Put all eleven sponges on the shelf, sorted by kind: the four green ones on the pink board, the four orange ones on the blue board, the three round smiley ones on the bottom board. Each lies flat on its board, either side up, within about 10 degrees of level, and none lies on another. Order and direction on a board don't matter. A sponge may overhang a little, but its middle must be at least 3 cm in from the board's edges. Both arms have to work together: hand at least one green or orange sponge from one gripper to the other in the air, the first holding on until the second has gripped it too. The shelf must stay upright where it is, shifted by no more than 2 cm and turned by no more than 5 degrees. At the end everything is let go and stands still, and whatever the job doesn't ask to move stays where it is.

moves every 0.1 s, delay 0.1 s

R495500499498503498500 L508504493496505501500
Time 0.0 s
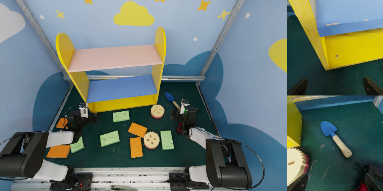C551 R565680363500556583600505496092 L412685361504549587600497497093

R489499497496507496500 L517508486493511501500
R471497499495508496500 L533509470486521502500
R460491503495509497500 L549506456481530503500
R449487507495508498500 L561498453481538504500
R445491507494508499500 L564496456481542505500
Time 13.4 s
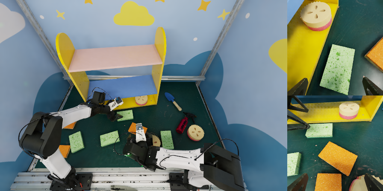C551 R495677317482556581598503520092 L463683361564569533544501410092

R508522443491507496500
R510525466496505494500
R508522483499502495500
R508513495501502496500
R507506499502502497500
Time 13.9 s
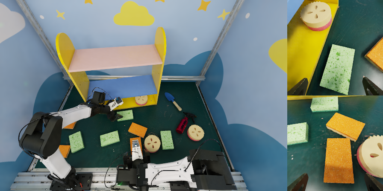C551 R493685298484565574598503519092 L463683361564569533544501410092

R508503500502502497500
R509501501502501497500
R509500501502501497500
R509500501502501497500
R508500501502501497500
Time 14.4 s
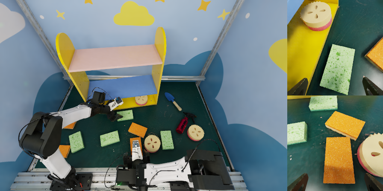C551 R493686298485565574598503517092 L463683361564569533544501410092

R508500501502500496500
R507500501502500497500
R506499502502500497500
R503498502
R501498501
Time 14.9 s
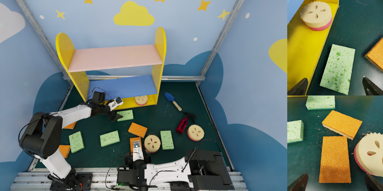C551 R495686298487565575599500517092 L462683361564569533544501410092

R500498501
R499498501
hold
hold
R492504504501499503500 L504508503501500499500
R486510508501498505500 L509516506
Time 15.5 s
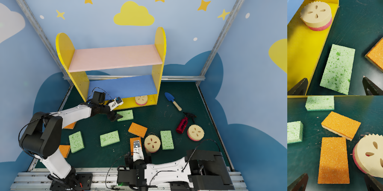C551 R495686298487564576599499517092 L463683361564569533544501410092

R484523511501498506500 L511531508502500498500
R484534512501499505500 L514541508
R490535509501500503500 L510539503502501499500
R493530506500500502500 L506534499500501500500
R495517504 L502519498
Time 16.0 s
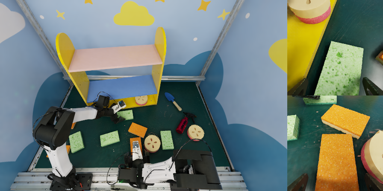C551 R493696301486563576598500518092 L466696363564570531544500410092

R498509503500500501500 L501510497500500499500
R498505502 L501505496
R499504502 L500505495
R499504502500500500494 L500505494
R499504502499500500494 L500506494
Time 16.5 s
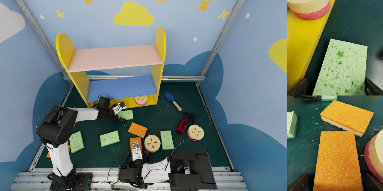C551 R493698301485563576598501518091 L466698364564570532544500410092

R499504502499500500487 L500506494499501500494
R499504502500500500487 L500506494499501500494
R500505501499500500487 L500505495499501500487
R500504500499500499487 L501503497500501500487
R502498500499500499487 L501502498500501500487
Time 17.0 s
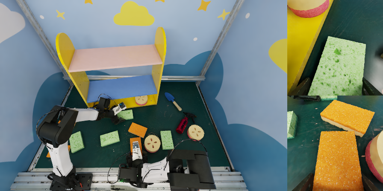C551 R493699301485563576598501518070 L466700363564570531544500410079

R502493499499500498487 L501501498500500500487
R501487499499500499489 L501497497499500500487
R498480499499500501491 L500494496498500500487
R496481499499500502494 L500487498499500500487
R495485499499500503494 L500480500500500500488
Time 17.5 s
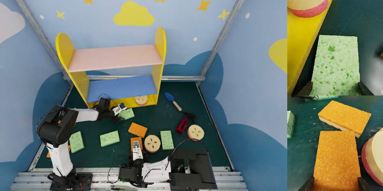C551 R494697302487563576598499518059 L466700363565570531544500410063

R496491499499500502504 L500480500500500500489
R498493499 L500481501500500500494
R497493499 L500481502502500500494
R497493499 L501481504502500499494
R497493499 L501480504503500499504
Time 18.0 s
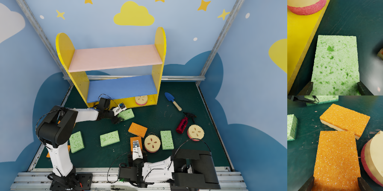C551 R494696302486563576598499518059 L466700361564571529544498410062

R496495499 L501480504
R498498499 L501482505503500499500
L501487505
L501494503
hold
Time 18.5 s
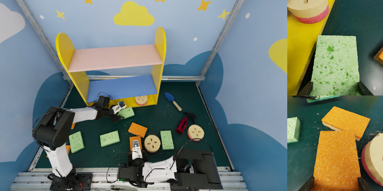C551 R493694302485563576598501518059 L466695362565570531544500410062

hold
hold
hold
L498490496498498500500
L496480492496496501500
R501494501500499498500 L492459482495491501500
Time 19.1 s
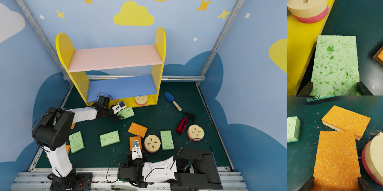C551 R493694301485564576598501518059 L466694362564570530544498410062

R502489502500499497500 L488443475495485501500
R495475513500497496500 L486430471497481498500
R488463524500496495500 L483429468497479496500
R480454542501495496500 L480430473498479494500
R475452554502494496500 L479430479500479492500
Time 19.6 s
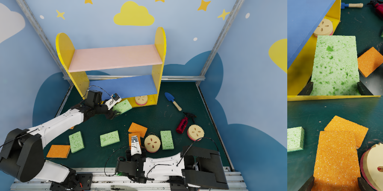C551 R490686307485564576598502518059 L463662354563564544557500418062

R485454563503495496500 L479429484502479491500
R494456566504495496500 L479423489505478490500
R507458567505495497500 L476419495508476490500
R512456568506495499500 L472419499509473491500
R513460571506495501500 L464424513509466493500
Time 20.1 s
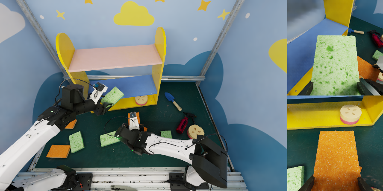C551 R491669334490562578599498514059 L456628346558549565575499434062

R511464574505495501500 L457430525508460494500
R508471577505495502500 L447440541506453497500
R505478580504495502500 L440449553505447498500
R503490582503494501500 L438468565501445500500
R502495583503494501500 L438482570499444501500
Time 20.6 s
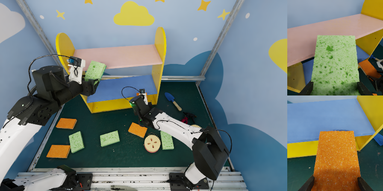C551 R502657365493559580600499509059 L442595356525533591597499474062

R499500578504495502500 L447494565498452501500
R497504573505496502500 L454500558499460501500
R493509554505496503500 L465507544500472500500
R492511538505497503500 L474508535502480499500
R491507522505497502500 L483513524502488500500
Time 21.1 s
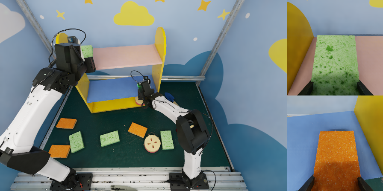C551 R507662391495560580600499508059 L429591379483535592598499519062

R489500516505497502500 L489514520502493500500
R491495511505497502534 L491514518503495500514
R493491509504497502534 L491517517502495500500
R493487508505498502521 L492510512502496500496
R493484508505498502500 L492501507503496500489
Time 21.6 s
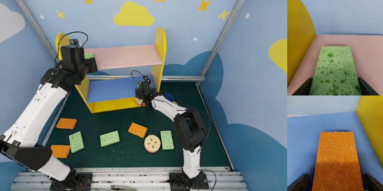C551 R506663393494559580600499508091 L426597383478535591597499524072

R494486508504498502500 L493497505503496500523
R494488507504498502500 L493498505502496500529
R494491506503498502500 L493497505502496501516
R495492506503498502500 L493496505501496501500
R497487494504499502500 L494494492499495500500
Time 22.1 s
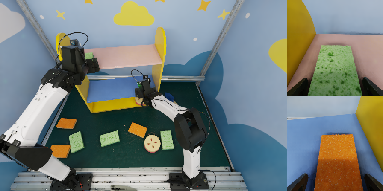C551 R506661394493558581600499508092 L426597383478535591597499524092

R499481482504500502500 L496495479497494500500
R504479455503502502500 L500503459490494500500
R509476434502505502500 L504505440485494499500
R511485417499512503500 L505503440481495498500
R516497412496520503500 L502506446479495497500
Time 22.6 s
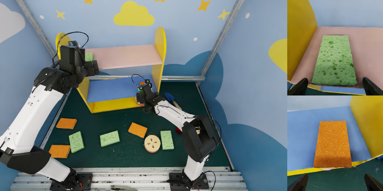C551 R509658378495560580600499507092 L430595372479544587597499524092

R518512413495527503500 L499505469484495498500
R521522414494531502500 L501512492488496500500
R519528416496526502500 L503521505489497503500
R519529417498520502500 L503522507491497503500
R523532417501514502500 L502518506494498503500
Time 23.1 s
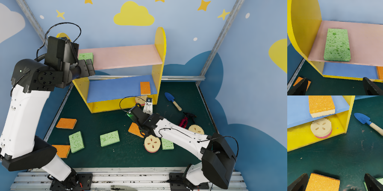C551 R510662342510566574599502485092 L430588360481552583596495526092

R522531420503511503500 L501513506496498503500
R520536429503508502500 L501511507497498502500
R517541439503506501500 L501511507497498502500
R515540461503503498500 L501510507498498502500
R511537479502501495500 L501508507498498502500
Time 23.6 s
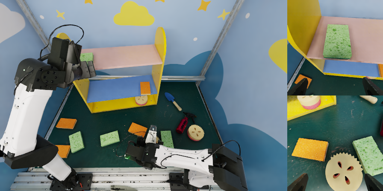C551 R514677310511568572598504482092 L431591360480555581596496526092

R508524494503501495500 L499505504
R504512501503501497500 L498501503
R503504503504500498500 L497497500
R503502502504500497500 L497496499
R504502502503500496500 L498497499
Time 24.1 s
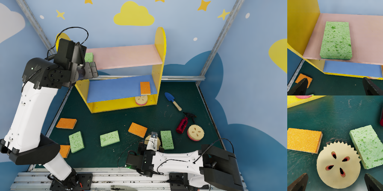C551 R515684307513569572598503480092 L431593362478556580596498528092

R505502502503500496500 L499498499
R505503502503499496500
R504502501502499497500
R502501500
hold
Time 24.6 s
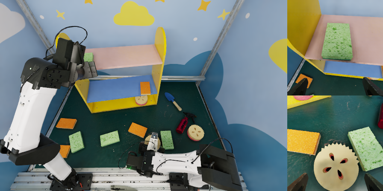C551 R517684307514566573598501480092 L431592362478556580596498528092

hold
hold
hold
R497508501
R494516502500500502500
R498518501500500501500
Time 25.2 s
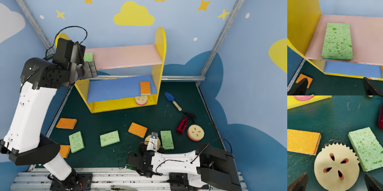C551 R516685307514566574598501480092 L431592362478556580596498528092

R502515500500500499500
R500507501
R499503501
hold
hold
